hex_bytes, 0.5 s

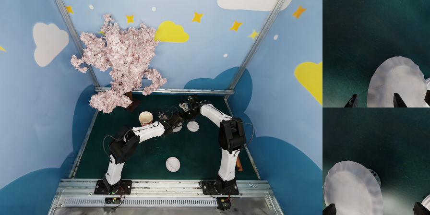R 170 799 542, -45 87 18, 86 37 36, 91. L 69 802 494, 6 77 64, 86 -37 36, 40. Camera 895, 2 78 63, 100 -3 0

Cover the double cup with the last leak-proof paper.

7FF7F07E980D8017FF00E80E8047F08008008008FD
